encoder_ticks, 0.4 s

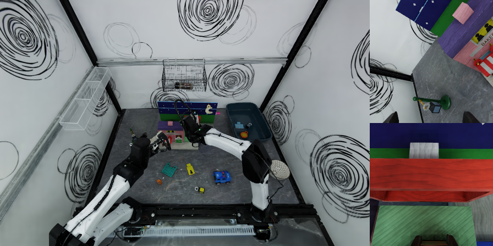R joints 44 115 94 -30 34 35, 430 -3 172, 77 -3 -64, -4 -100 1, 24. L joints -26 49 39 -16 -26 44, 304 237 248, 92 3 -39, -30 -58 -76, 59. Camera -128 55 890, 64 0 -77, -1 -100 0
2554,3360,3121,1709,2438,2441,24,1753,2611,2495,1869,1750,2543,59

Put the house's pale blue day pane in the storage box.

2553,3351,3143,1681,2437,2440,21,1753,2611,2495,1869,1750,2543,60
